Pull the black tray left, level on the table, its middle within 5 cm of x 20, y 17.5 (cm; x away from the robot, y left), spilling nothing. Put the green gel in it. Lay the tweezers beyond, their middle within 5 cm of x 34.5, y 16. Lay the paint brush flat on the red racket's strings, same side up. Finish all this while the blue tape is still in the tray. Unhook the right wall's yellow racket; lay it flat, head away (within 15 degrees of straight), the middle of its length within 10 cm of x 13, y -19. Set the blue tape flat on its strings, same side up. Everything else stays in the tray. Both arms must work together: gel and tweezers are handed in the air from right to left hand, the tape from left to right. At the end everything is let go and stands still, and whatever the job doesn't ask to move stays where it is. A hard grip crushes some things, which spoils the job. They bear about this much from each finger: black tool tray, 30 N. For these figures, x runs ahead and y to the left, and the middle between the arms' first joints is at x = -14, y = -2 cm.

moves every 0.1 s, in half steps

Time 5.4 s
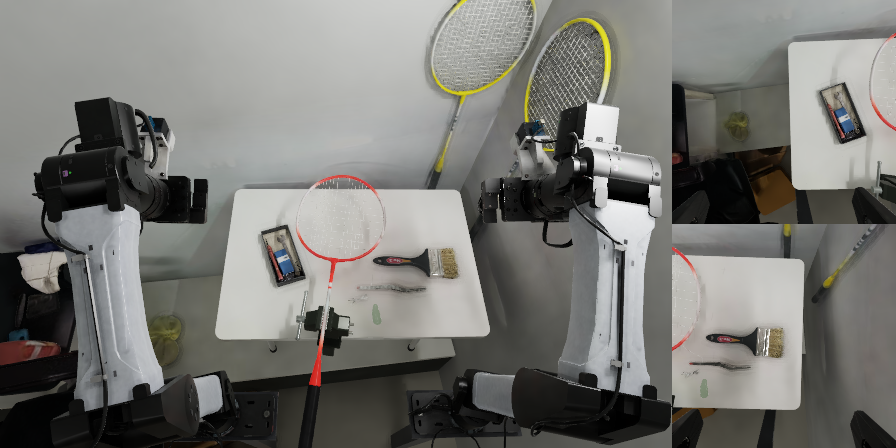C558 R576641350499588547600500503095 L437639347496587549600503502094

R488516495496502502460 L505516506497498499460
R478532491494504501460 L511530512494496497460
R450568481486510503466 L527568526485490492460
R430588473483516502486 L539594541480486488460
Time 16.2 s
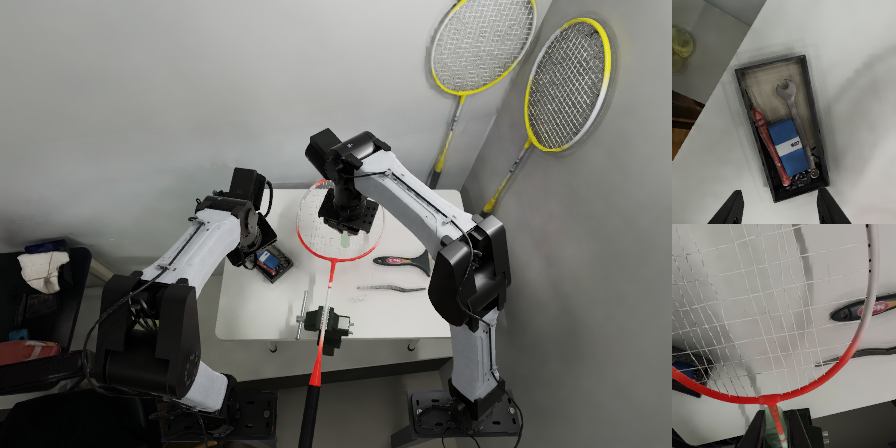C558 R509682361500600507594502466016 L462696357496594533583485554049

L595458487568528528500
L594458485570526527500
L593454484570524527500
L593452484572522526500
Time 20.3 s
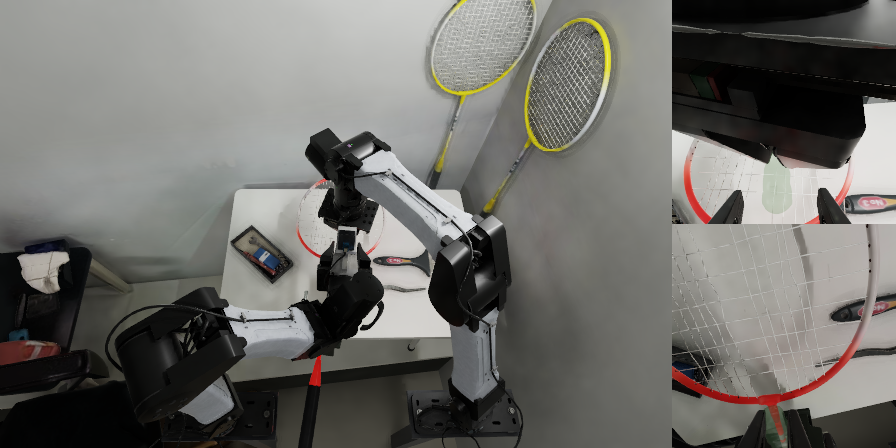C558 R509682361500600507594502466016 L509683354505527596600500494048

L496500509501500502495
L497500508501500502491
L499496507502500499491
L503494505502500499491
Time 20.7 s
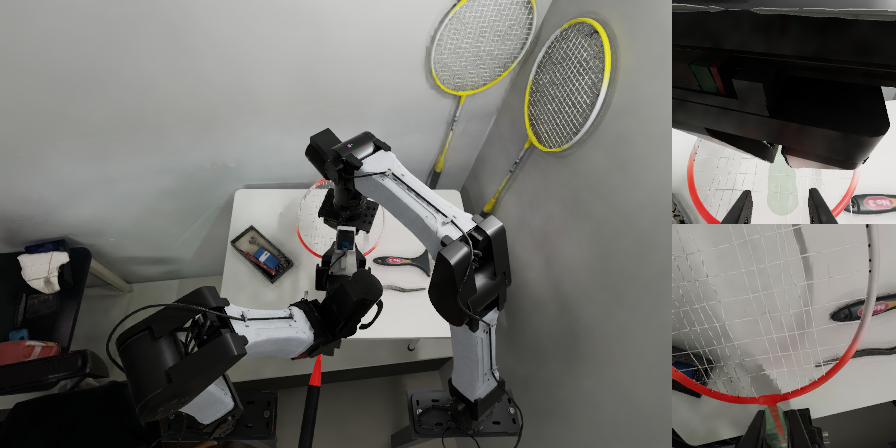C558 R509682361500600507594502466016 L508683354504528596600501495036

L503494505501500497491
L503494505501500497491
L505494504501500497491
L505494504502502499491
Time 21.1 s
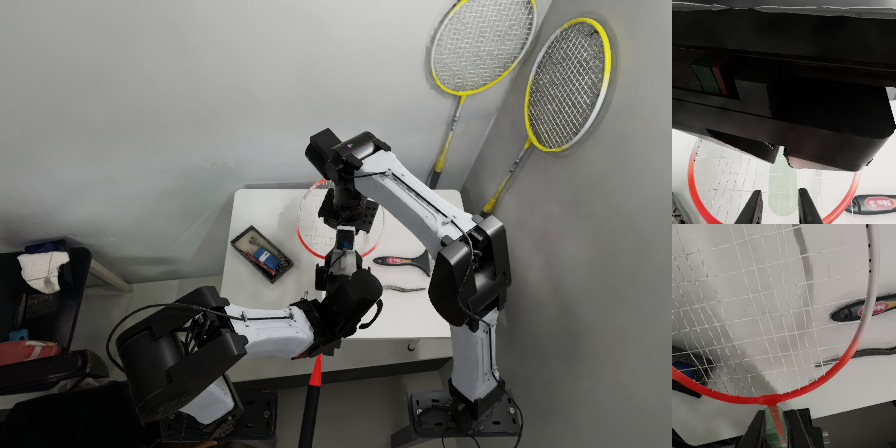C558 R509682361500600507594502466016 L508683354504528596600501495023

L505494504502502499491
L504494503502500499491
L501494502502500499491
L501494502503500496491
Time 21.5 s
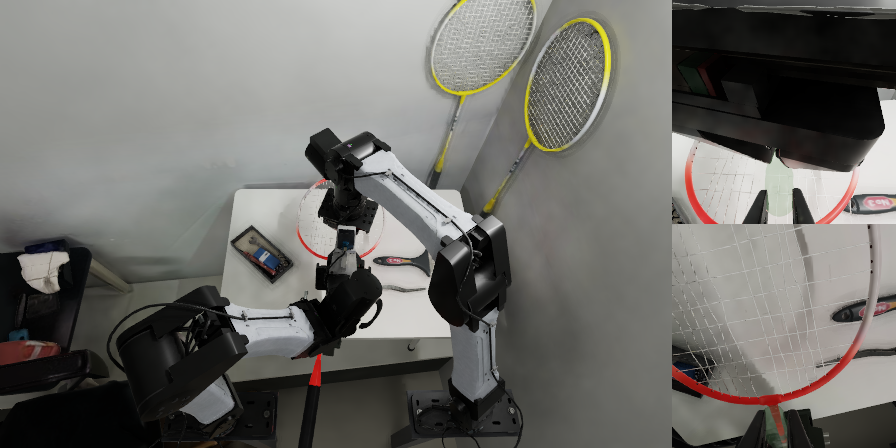C558 R509682361500600508594503466016 L508683354505528596600501494017

L501494502502500499492
L501494502502500499495
L501496502501500497506
L501496502
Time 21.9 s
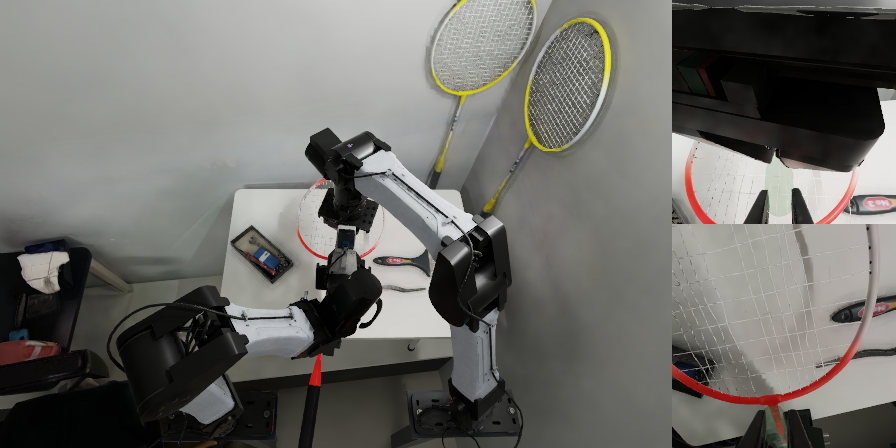C558 R509682361500600508594503466016 L508683354505528596600501494016

L501496502
L501496502
L501496502
L501496502
L501496502
hold
hold
hold
L500496500
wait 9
R502502499500498500540
R502502499500498500540
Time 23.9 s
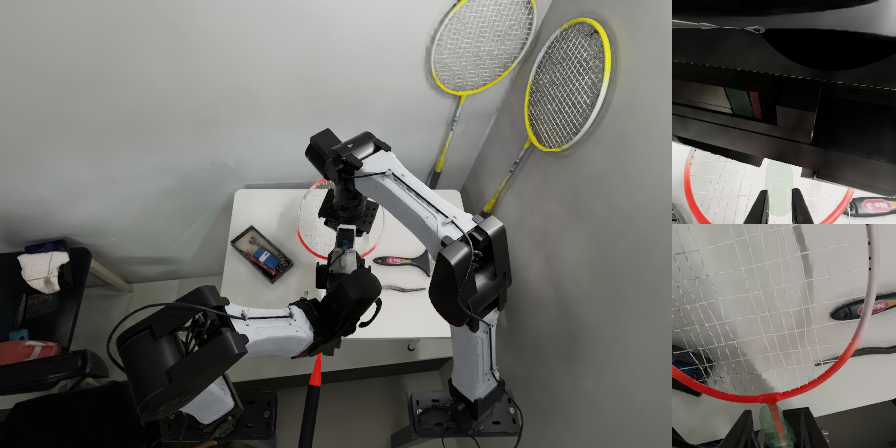C558 R510682360500600506594502466043 L508683355506527596600500494016

R499500503502498499528
R496496509505498502506 L501504497
R495496512505498502500 L501506497
R495496512505500502500 L501506497
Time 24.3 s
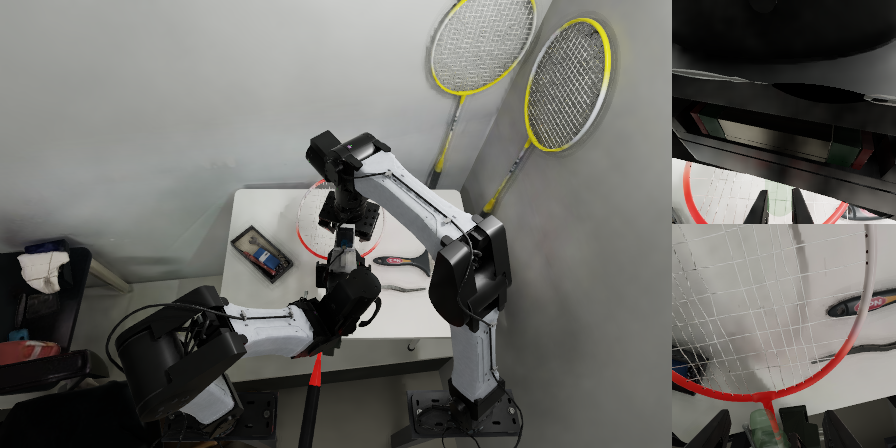C558 R510683359501600505594501466059 L508682355506526596600499494016

R495496512505500502500 L498506496
R495496512505500502500 L498508496
R500482513 L497502477
R505470518 L497496459
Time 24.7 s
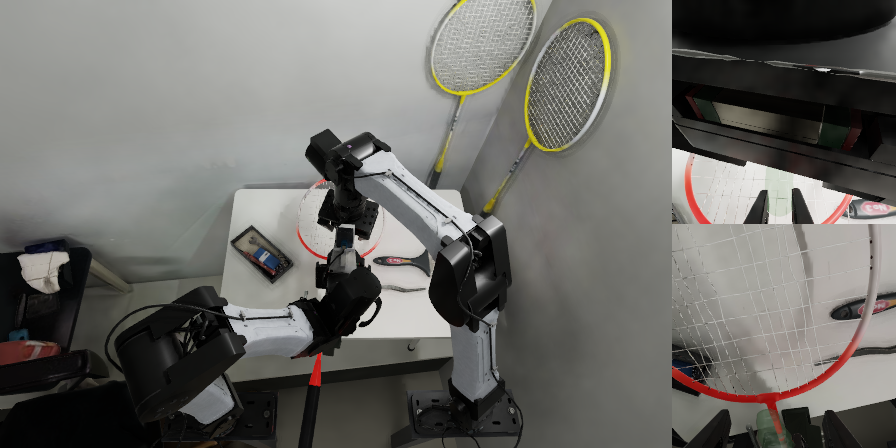C558 R509681361499600507594503467059 L508682354506527596600499494016

R527460513503516501500 L455500465488480499500
R550462506497530499500 L413512480478462496500
R571490486492546497500 L374534509469446496500
R574502473493556499500 L355544525461438495500
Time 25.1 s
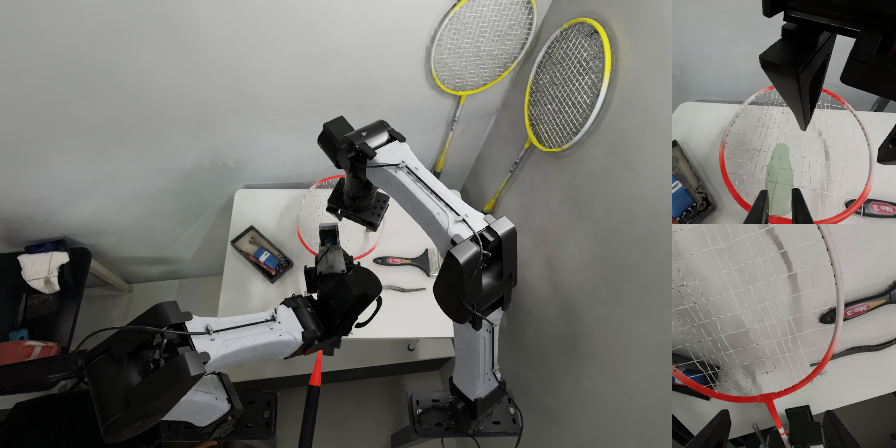C558 R515678362500600508589504455059 L499680353492534594599492511016

R570516457494560501500 L347558532460436496500
R564528458495560503500 L351564530456440493500
R560540464497562504500 L362572529455444492500
R558546468498562505500 L370580531452446491500
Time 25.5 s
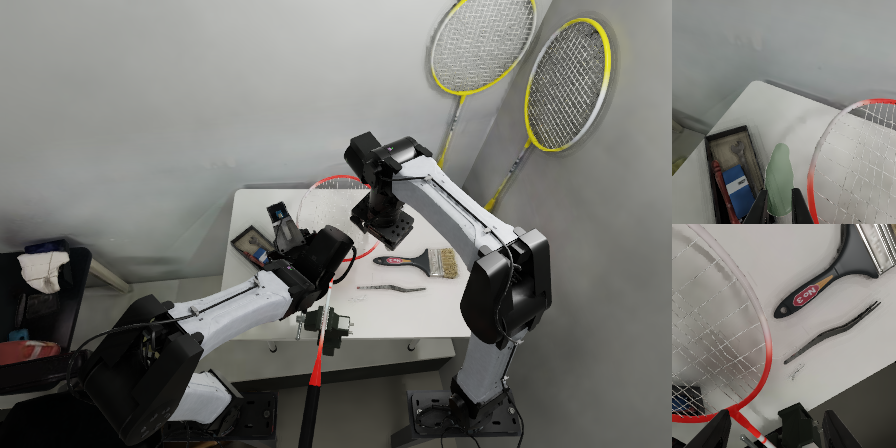C558 R527682355502600504573501432059 L474684362464550579588491546016

R554548470499562507500 L381588528454450490500
R551550469499562507500 L389590526455452487500
R550554470499560507500 L412588516460460489500
R548560471499560507500 L432584513466468491500
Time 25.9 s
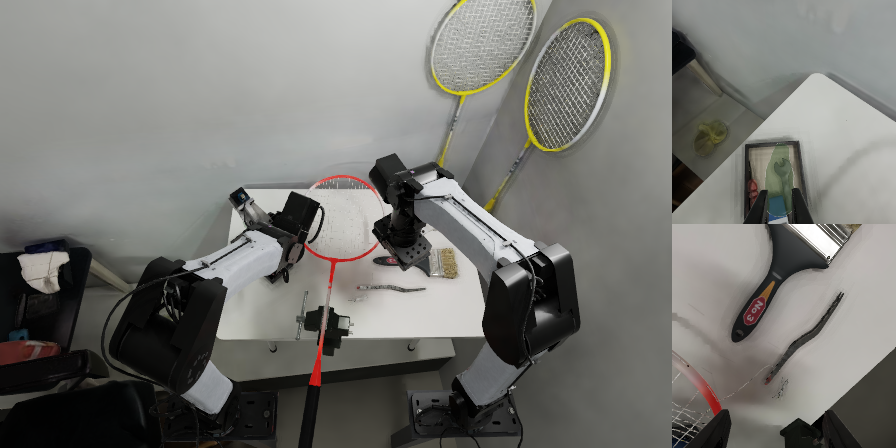C558 R537690348502600502551500414059 L456694369448564556571496570016

R546566472499560507500 L462584500474482493500
R543570475501560506500 L482584491482492496500
R540570477500556504500 L495574487487498497500
R536568479500554504500 L496568488490498498500
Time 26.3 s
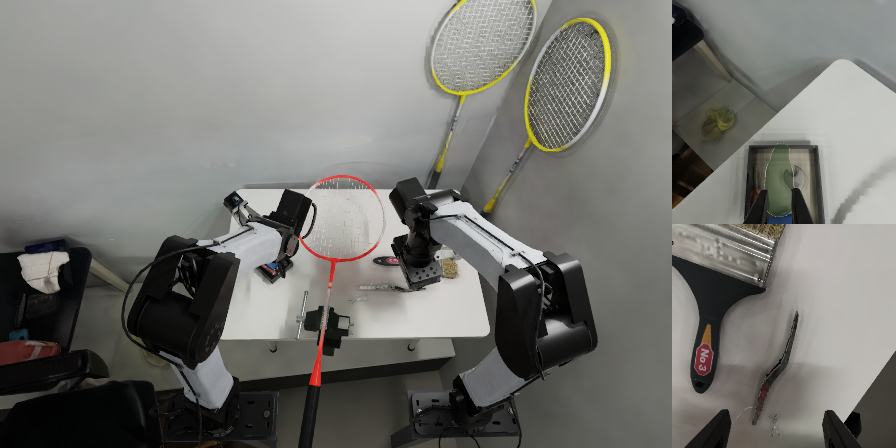C558 R545701343502600500526499403059 L453703370447569549567498574016

R525554487501544506500 L495560487491498500500
R518540491501534506500 L495552487492500502500
R506520499503522505500 L494542483492500502500
R502510499502514504500 L494536483492500502500
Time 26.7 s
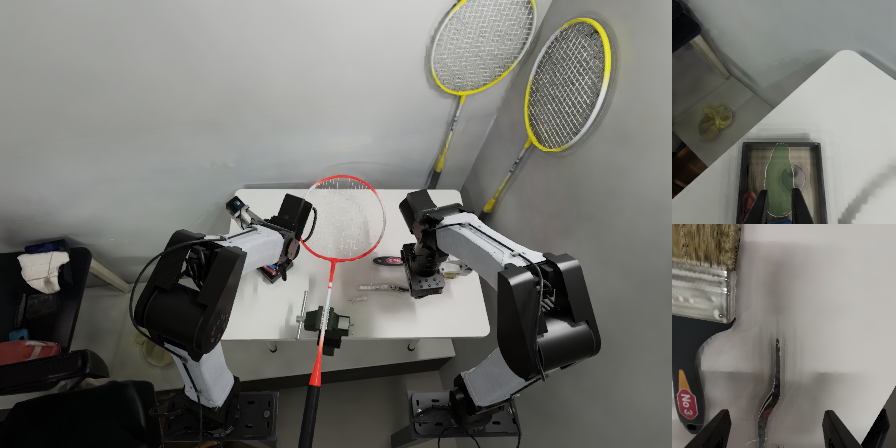C558 R548707342500600501511501401059 L454706370448569550567497574016

R500506496499510503500 L494532483492500502500
R502506490496508502500 L493532481490500503500
R503506487496506500500 L492532480488500504500
R502506486494506501500 L492532480488500504500
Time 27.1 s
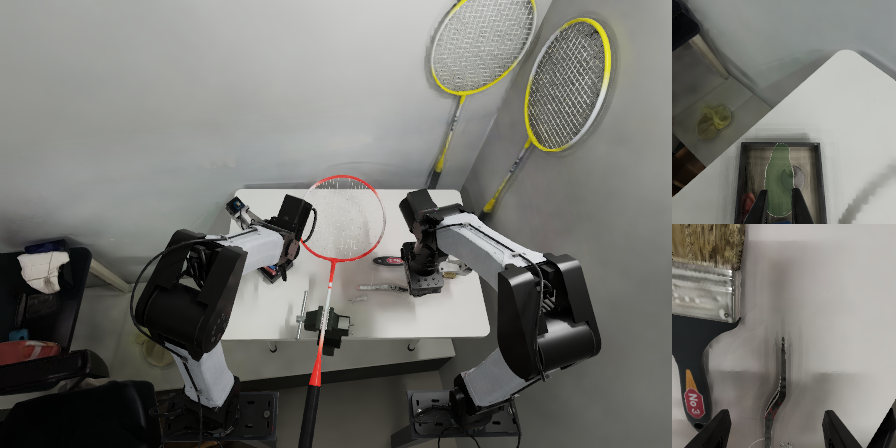C558 R548707343500600502509502400059 L454708370448569549567498574016

R503506487496504500500 L494528483490500503500
R502504490 L494516489494500501500
R503502492 L498506496
hold
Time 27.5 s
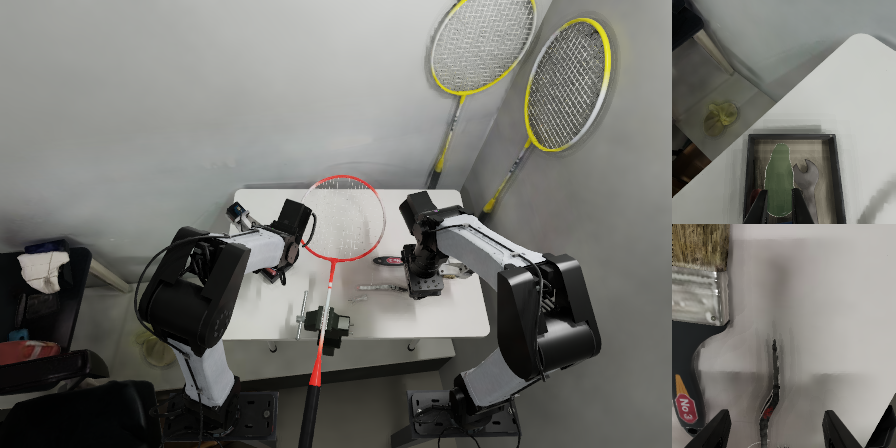C558 R548707342500600501508501400059 L453710368447571547567501574016

hold
hold
hold
hold
hold
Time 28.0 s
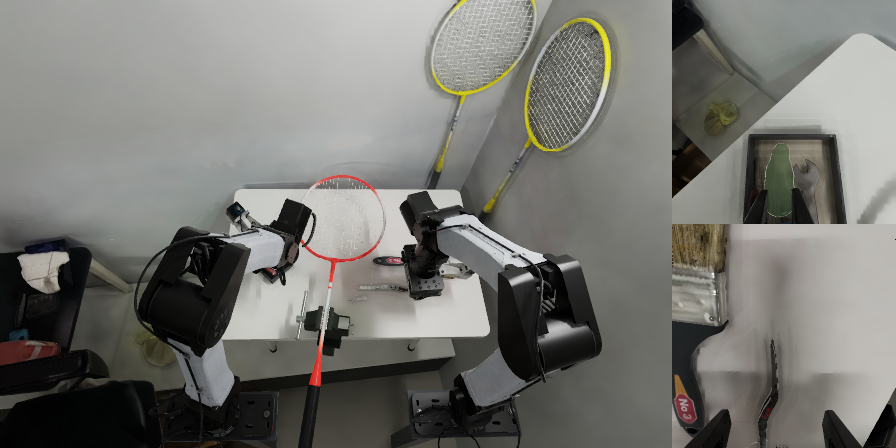C558 R548707342500600500507500400059 L453710368447571547567501574016

hold
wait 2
R500500500500500500495 L500500500500500500514
R500500500500500500495 L500500500500500500508
R500500500500500500494
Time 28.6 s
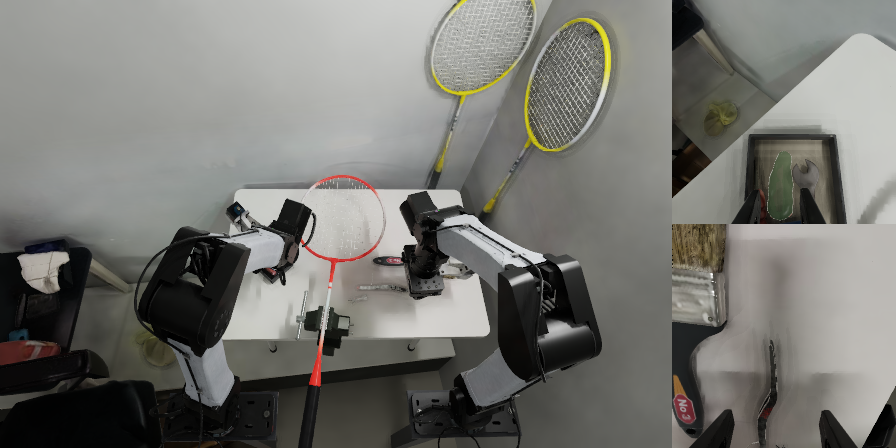C558 R548707341500600500507500400055 L453710368447571547567501574026

R500500500500500500494
R500500500500500500494
R500500500500500500494
R500500500500500500494
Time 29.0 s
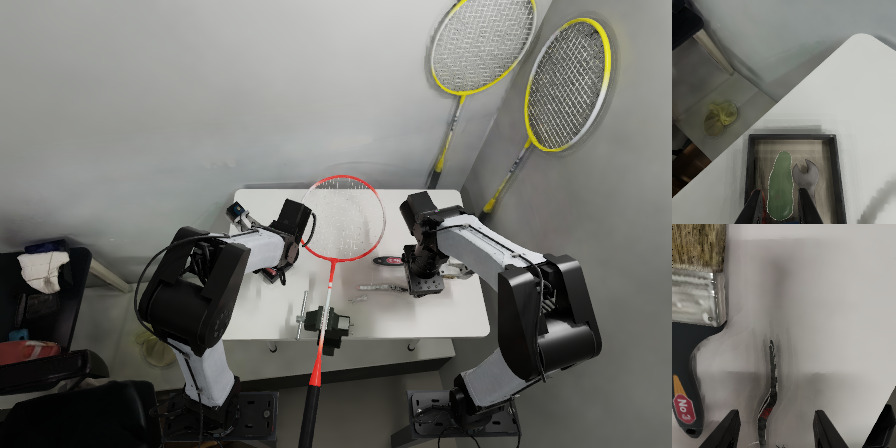C558 R548707341500600500507500400047 L453710368447571547567501574025

R500500500500500500494
R500500500500500500494
R500500500500500500494
R500500500500500500494
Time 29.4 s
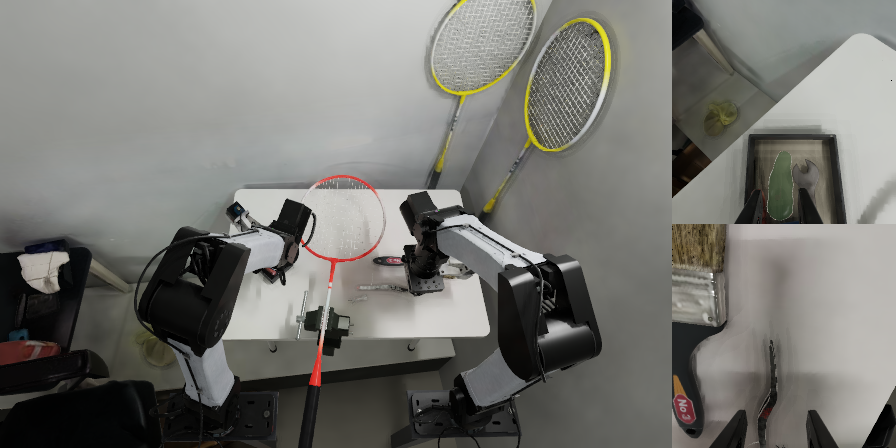C558 R548707341500600500507500400038 L453710368447571547567501574025

R500500500500500500494
R500500500500500500495
hold
hold
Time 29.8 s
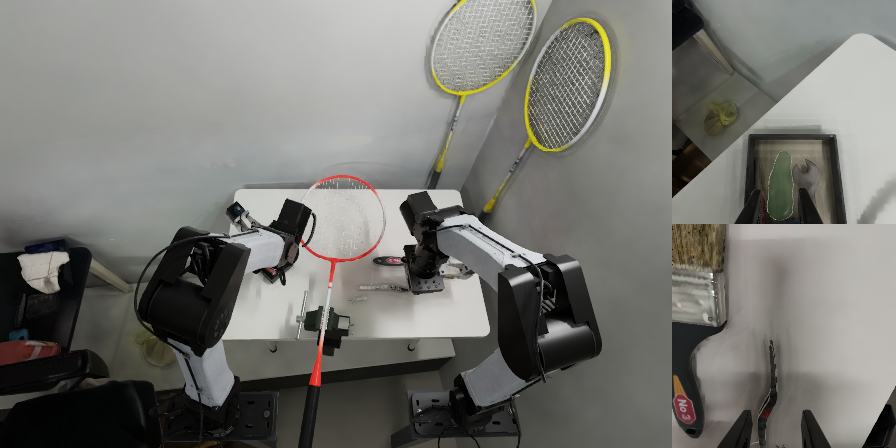C558 R548707341500600500507500400033 L453710368447571547567501574025

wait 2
R500508504 L500494500
R501518506 L500486500
R500528509 L500480500
R498534510 L500474500
R497536513 L501468502
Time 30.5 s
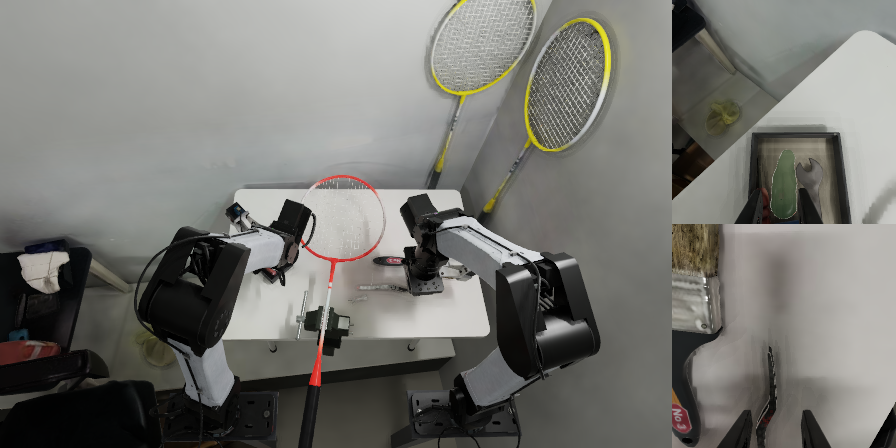C558 R548710341500600500507500400033 L453711367447571546567502574025

R499534512 L503464505
R497530513 L503460510
R498524510 L503464510506500499500
R498526510 L505464509
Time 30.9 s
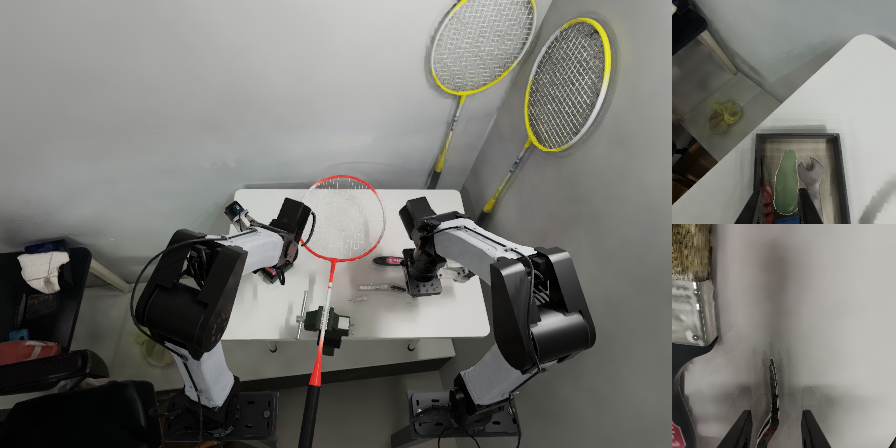C558 R548713342500600501507501400033 L452709367447571546567503574025

R497528508 L505464509
R497528508 L506462511
R498522505 L504464512506500499500
R498514505 L506468511506500499500
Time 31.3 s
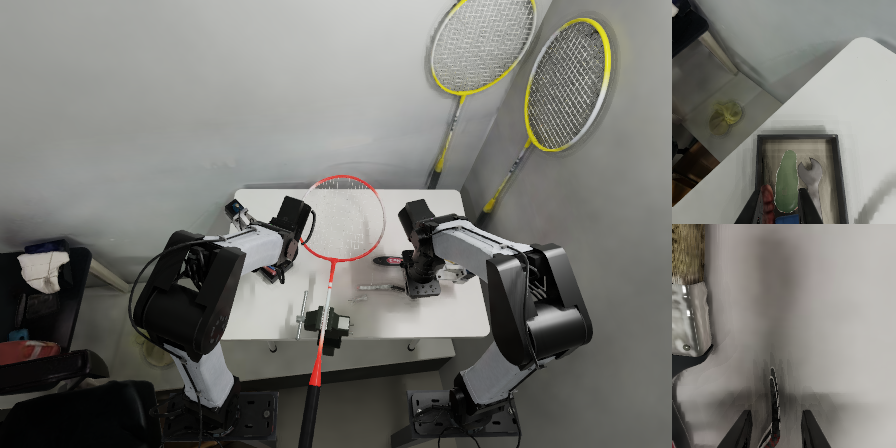C558 R548715342500600501507501400033 L452708367447571545567503574025

R498512505 L505472509506500499500
R498512505 L505472509506500499500
R498512505 L506472511508500498500
R499510503 L505476509506500499500
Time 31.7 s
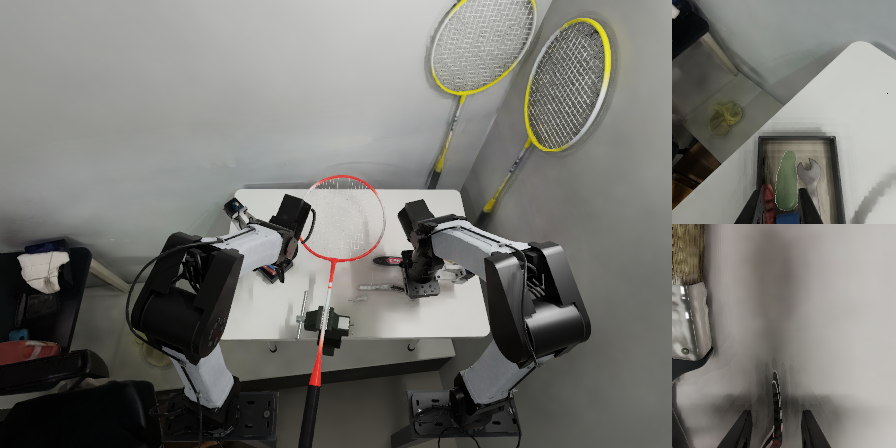C558 R548716343500600500507500400033 L453706367447571546567502574025

R499506503 L504484507
L499494503
hold
hold
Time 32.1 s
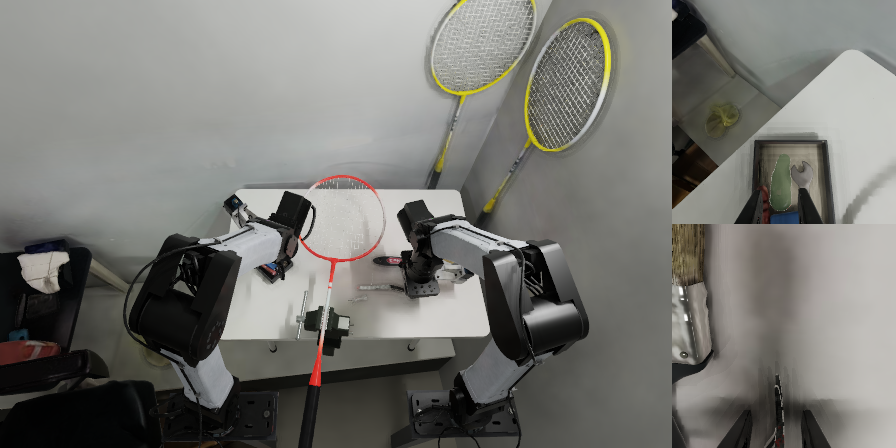C558 R548716343500600500507500400033 L453704368447571547567501574025

hold
hold
hold
R500498500498500501495 L499500498500500500530
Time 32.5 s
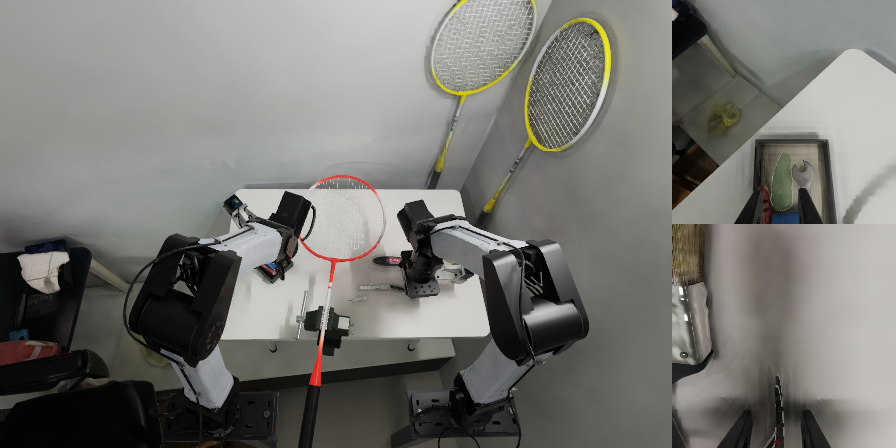C558 R548716343500600500507500400032 L453704368447571547567501574031

R500500500498500501495 L500500500500500500530
R500498500500500500494 L500500500500500500516
R500498500500500500494
R500498500500500500494
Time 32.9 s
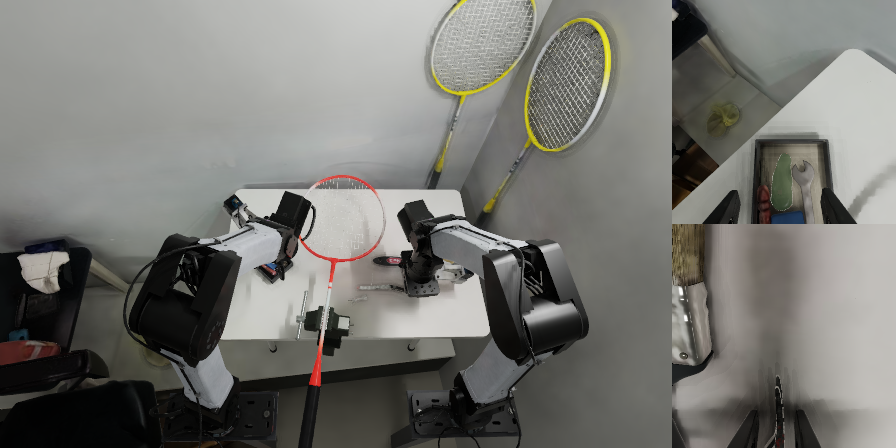C558 R548716343500600500507500400024 L453704368447571547567501574054

R500498500500500500494
R500498500500500500494
R500498500500500500494
R500498500500500500494
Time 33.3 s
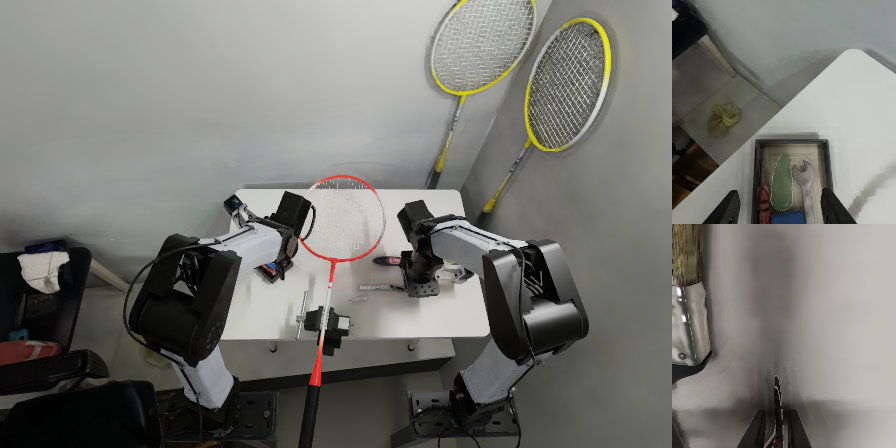C558 R548716343500600500507500400015 L453704368447571547567501574054

R500498500500500500494
R499498503500500500495
R499498503500500500495
R499498503500500500495
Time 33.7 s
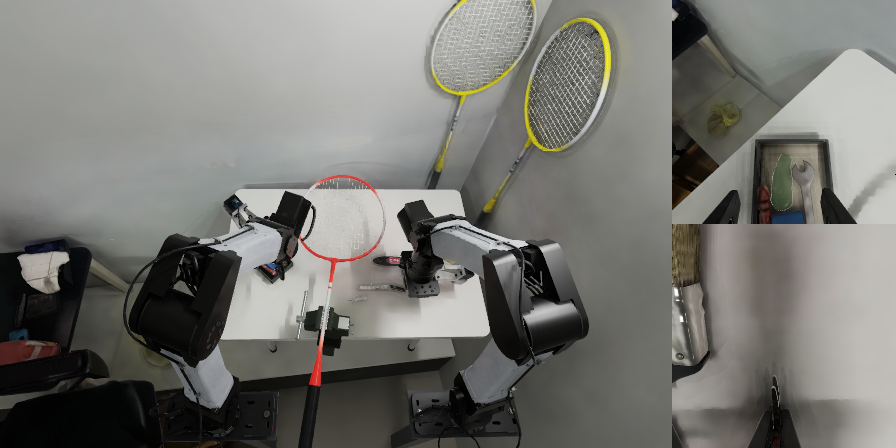C558 R548716343500600500507500400007 L453704368447571547567501574054

R499498503500500500495
R499500503500500500495
R499500503500500500495
R500500500500500500495
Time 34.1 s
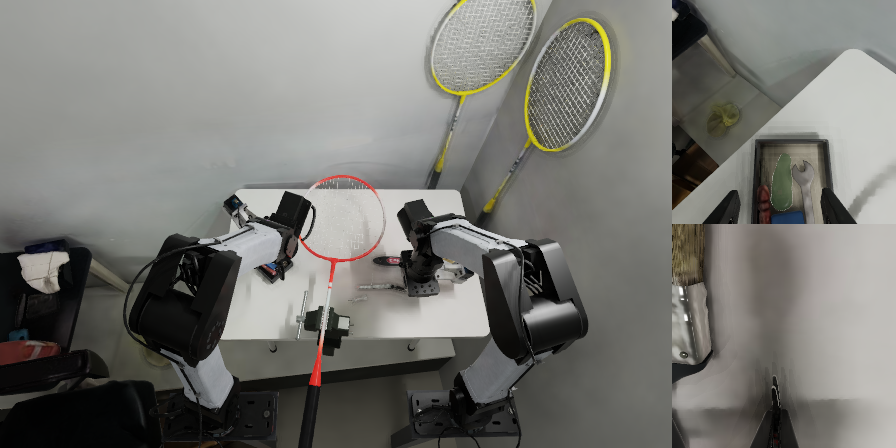C558 R548716343500600500507500400005 L453704368447571547567501574054

R500500500500500500507
R500478500 L504486498
R500454500 L507472496502504499500
R484420513504476498500 L529448487504516500500
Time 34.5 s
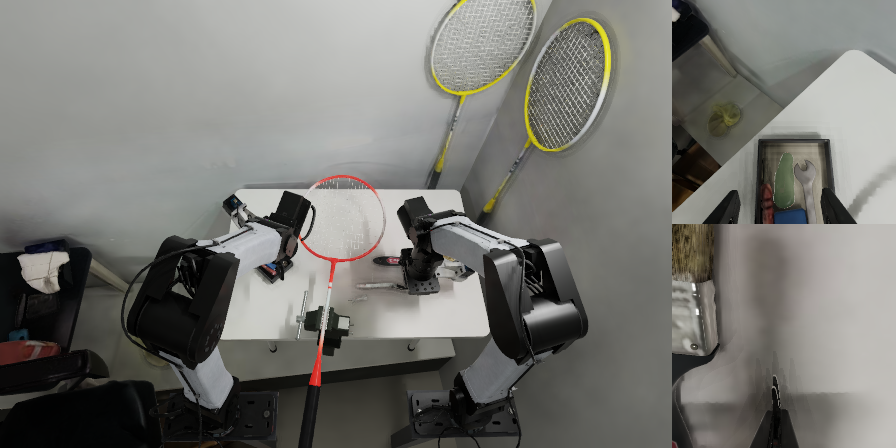C558 R548713343500600499508499400006 L453702367447571547567501574054

R469394523505452497500 L553432477509526500500
R457384531506430495500 L578436464508540503500
R451390527504416491500 L586454453505546506500
R454408524502408486500 L585472447503546510500
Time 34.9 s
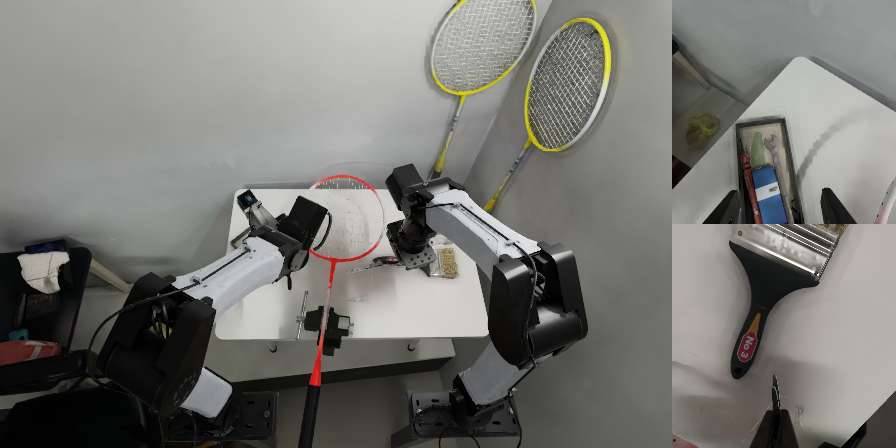C558 R539695352498600506538506408006 L466690363459567563580493560054

R456428523500406482500 L584476450504546512500
R453454531499404480500 L585474451506546512500
R449466540502404481500 L586472453506546512500
R441474551504404482500 L589472454508544512500
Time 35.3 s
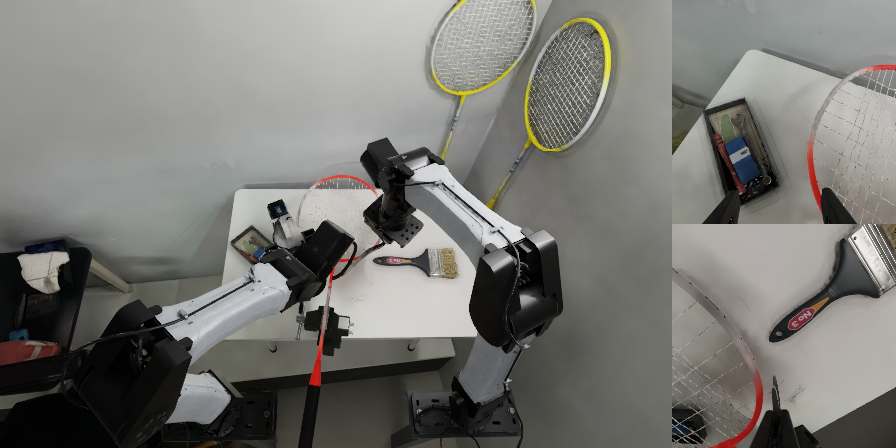C558 R530686360501600508576505435006 L481684355475562574592492538054

R435476558507402483500 L590472456509544513500
R431476558510406484500 L589476454511544512500
R428478557510408484500 L589476454511544512500
R443482543507428487500 L587478459513544511500
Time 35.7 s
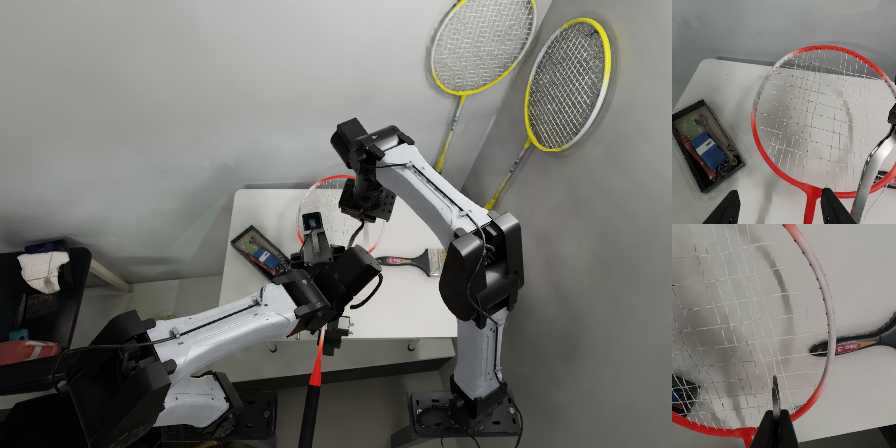C558 R517682370501599513597503474006 L496679348491557582599495514054

R457488531505444488500 L588480466514542509500
R482496514502466490500 L573492494513534507500
R494498505503480492500 L560506516510526506500
R498500501502490495500 L540522538507518505500
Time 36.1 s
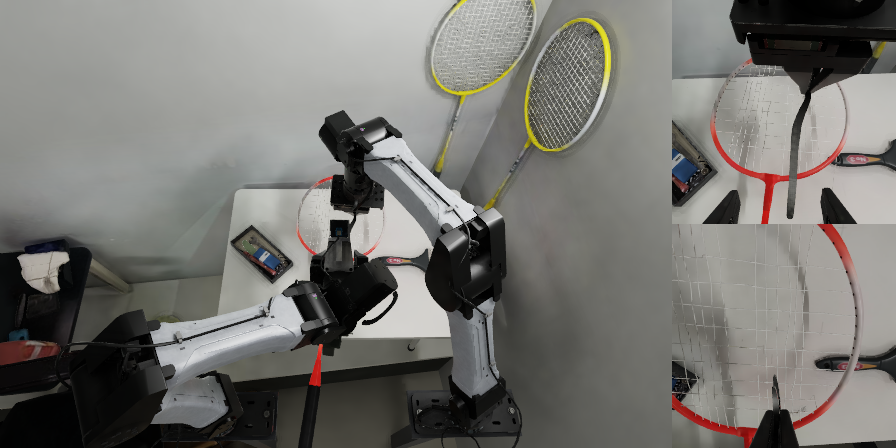C558 R514681372502599514600500492006 L506677346503552585600498498054

R496500502503494496500 L531536547503512505500
R495500503504496498500 L521538545501510502500
R494500505 L523532540499510498500
R494500505 L525526530500510496500
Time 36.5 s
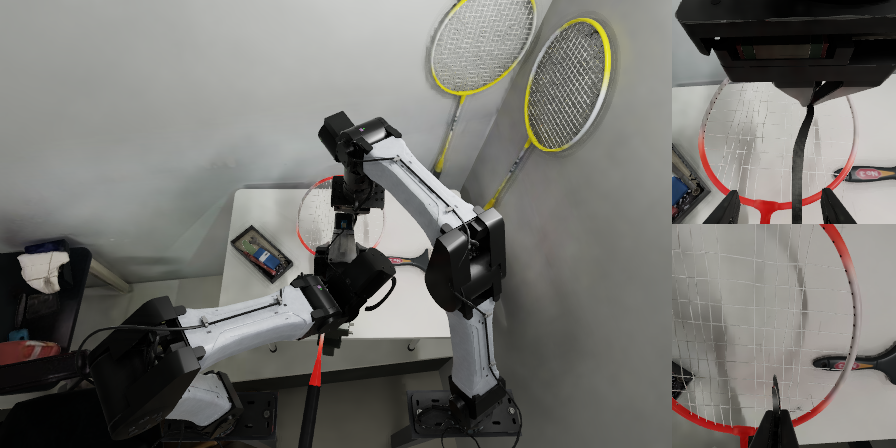C558 R514681372503599513600498493006 L507680352502551586600500497054

R495500503 L524524524498510496500
R497500504 L522522516499510498500
R497500504 L518518509499508498500
L516516505499508498500
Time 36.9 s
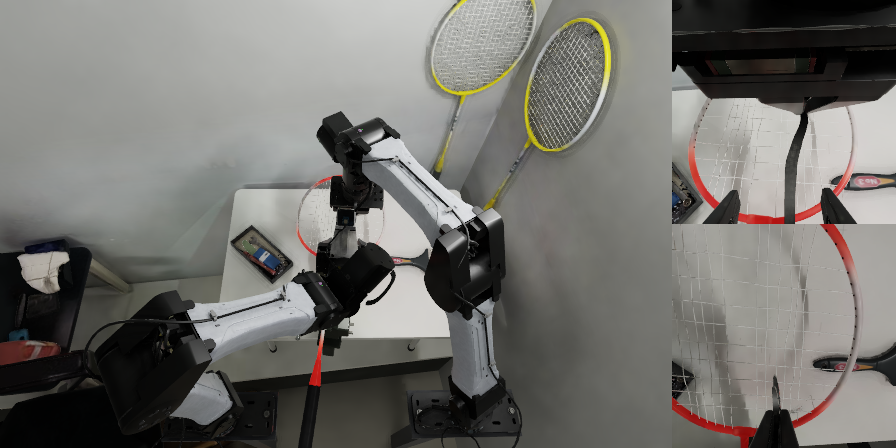C558 R514681372503599514600498494006 L508681355504550586600499496054

L514518502497508499500
L513520503496506500500
L512520501496506500500
L509518500497506499500
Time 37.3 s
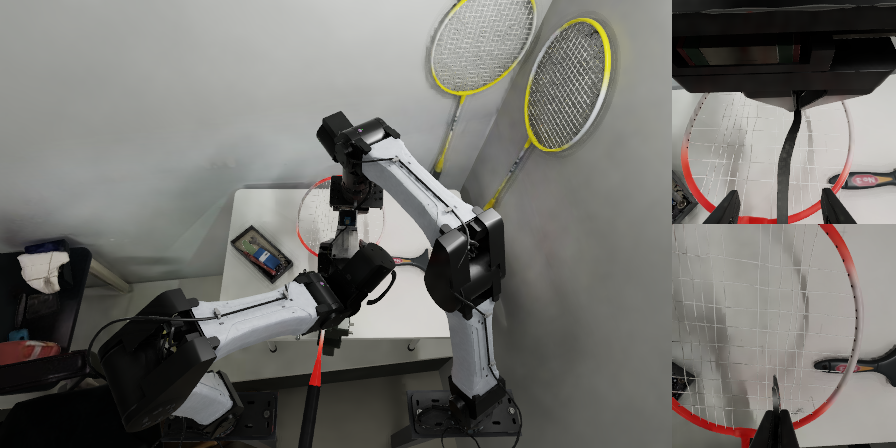C558 R514681372503599515600498494006 L509683355505551586600499494054

L507510501
L503502501
L504498503
hold
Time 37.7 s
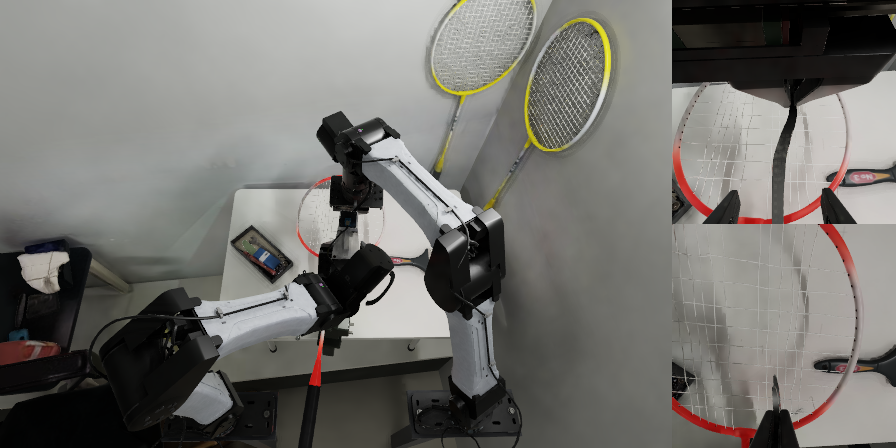C558 R514681372503599515600498494006 L510683355507551585600498493054

hold
hold
hold
L497500499499498503495
L500500500499498503495
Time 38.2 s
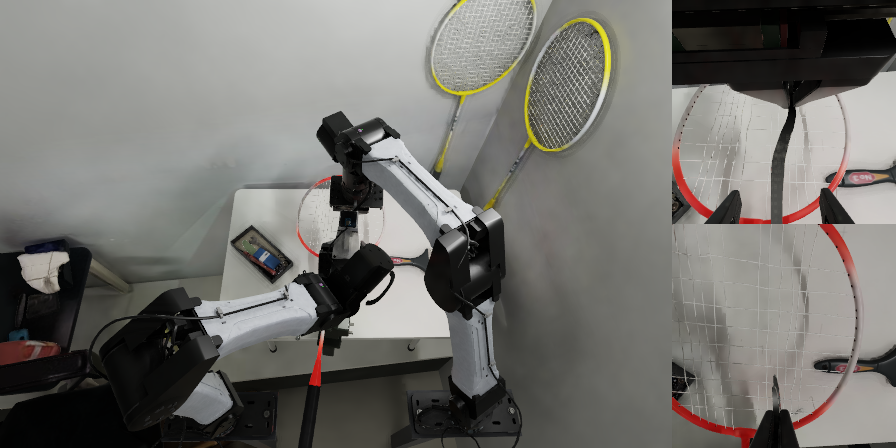C558 R514681372503599515600498494006 L510684355507551585600498492051

L498500501499498503491
L498498501500498500491
L500494500500498500491
L500494500500498500491
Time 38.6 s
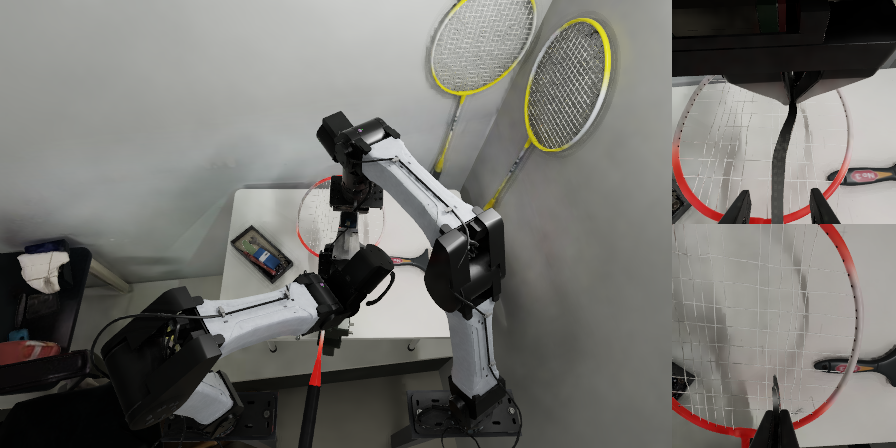C558 R514681372503599515600498494006 L510684355507552585600500492038

L500492500502500499491
L501492502502500499491
L501494502502500499491
L501494502502500499491
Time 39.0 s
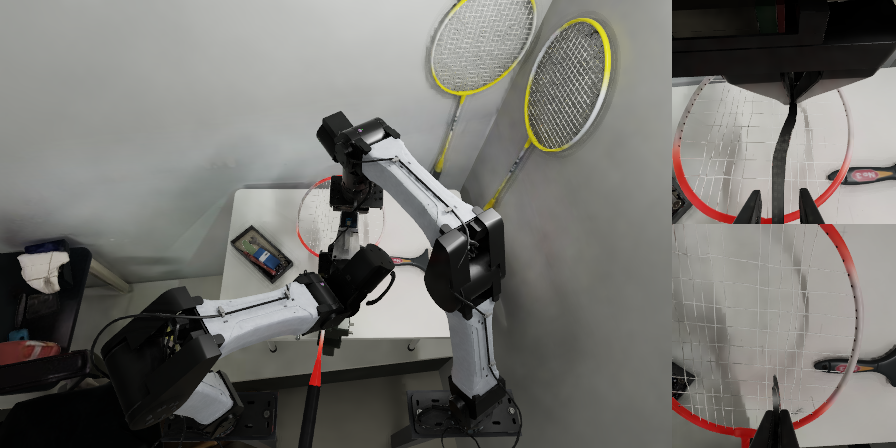C558 R514681372503599515600498494006 L510684355506552585600500493024

L501494502502500499491
L500494500502500499491
L500494500502500499491
L500496500502500499492
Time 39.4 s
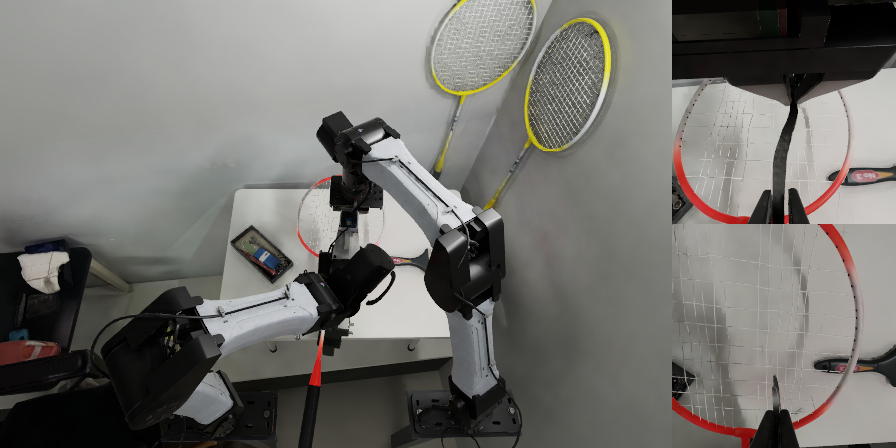C558 R514681372503599515600498494006 L510684355506552585600500493011

L500496500501500497494
L501496502501500497495
L502496499501500497495
L502496499501500497495
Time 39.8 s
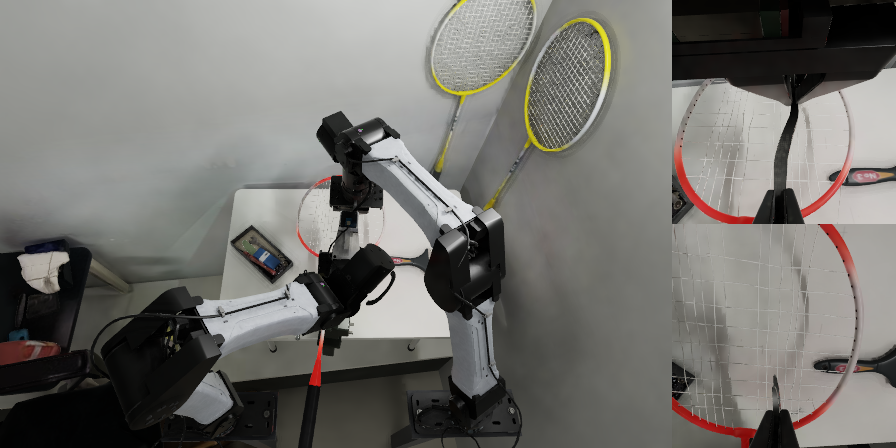C558 R514681372503599515600498494006 L510684355506552585600500493008

L502496499501500497506
L501496502
L501496502
L502496499
L502496499
L502496499
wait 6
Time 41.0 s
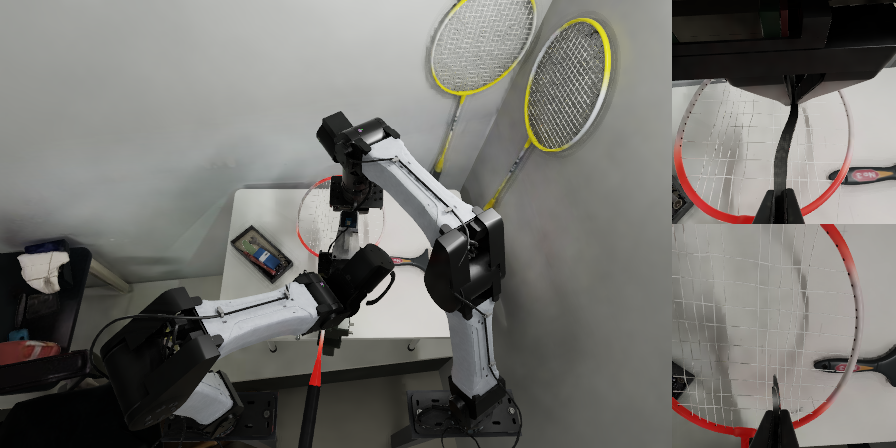C558 R514681372503599515600498494006 L510684355506552585600500493008

hold
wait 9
R500500500500500500540
R500500500500500500540
R500500500500500500540 L498506501
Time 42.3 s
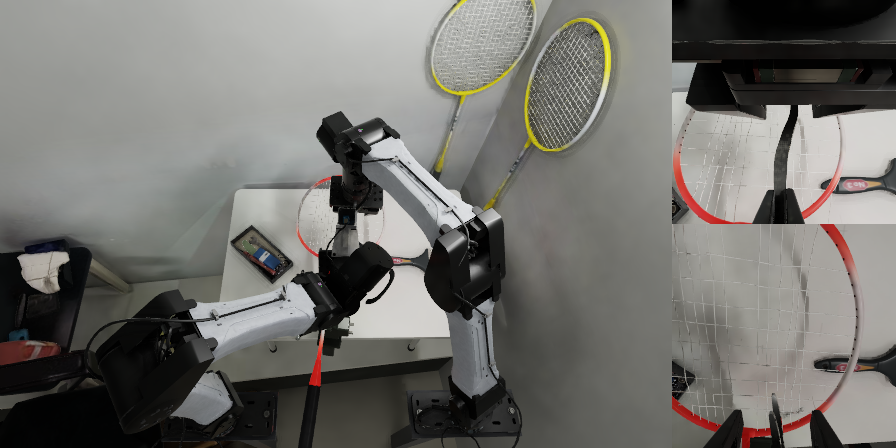C558 R514681372503599515600498494048 L510681355508549587600494494008

R500500500500498500540 L495522496494502510500
R500500500500498500540 L495526496493502513500
R500500500500498500523 L495526496493502513500
R500500500500498500507 L495526496493502513500
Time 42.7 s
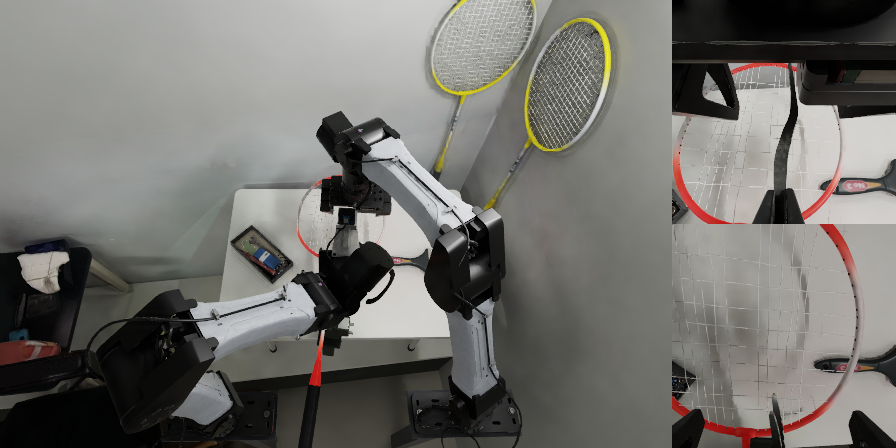C558 R514681372503599515600498494093 L510681355508549587600495494008

L495522496494502510500
L496512497497502506500
L499504498
hold
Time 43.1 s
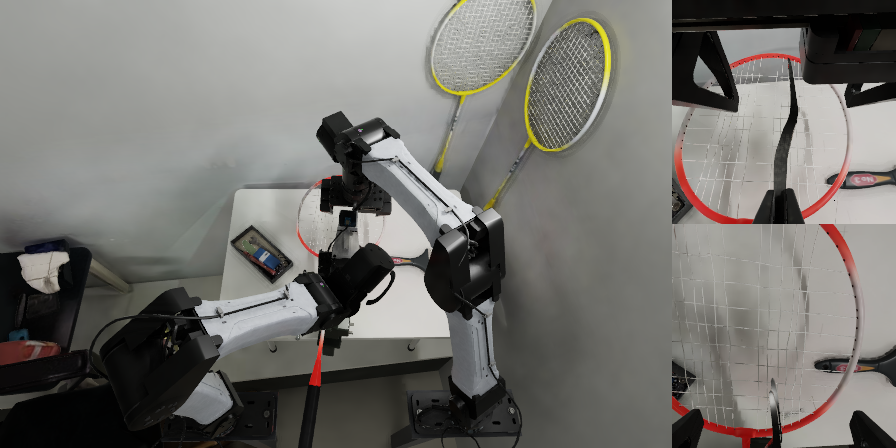C558 R514681372502599515600498494094 L510683355506551586600499494008

R503486505 L499492480
R503470510500498500500 L497480463
R508444525500482504500 L460484484498518501500
R516426535500466509500 L425488512498536501500
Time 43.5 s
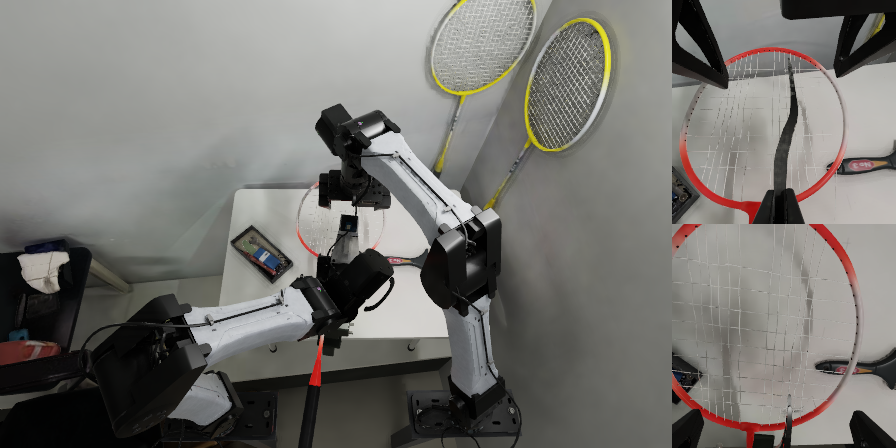C558 R512676375500599516600500499094 L506683352508553584599501489008

R529438534498450510500 L395504550496552502500
R538460525495440512500 L403510570498568501500
R540490511491432509500 L431508576502582499500
R532504506491426509500 L446502578504588498500
